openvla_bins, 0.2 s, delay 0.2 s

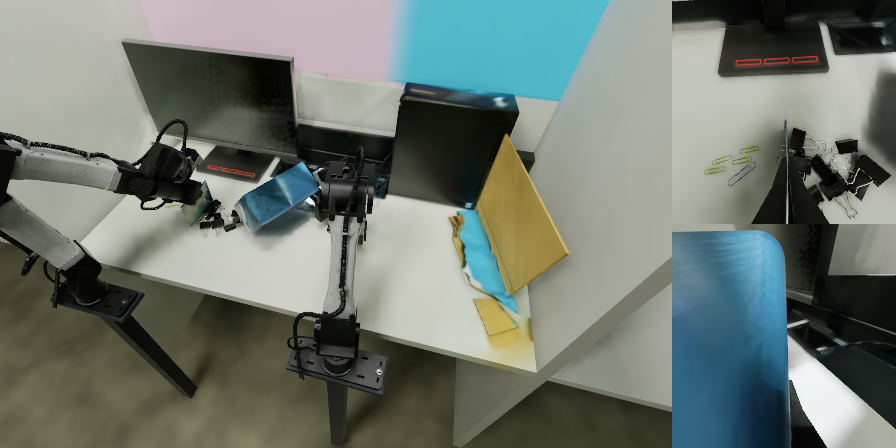R -72 -90 1047, -70 -42 57, 71 -51 49, 2. L -399 -89 1018, 22 2 97, 94 25 -22, 2. Camera 767, 0 -67 -74

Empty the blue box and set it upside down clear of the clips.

128 128 128 128 128 128 0 126 111 112 141 136 119 0
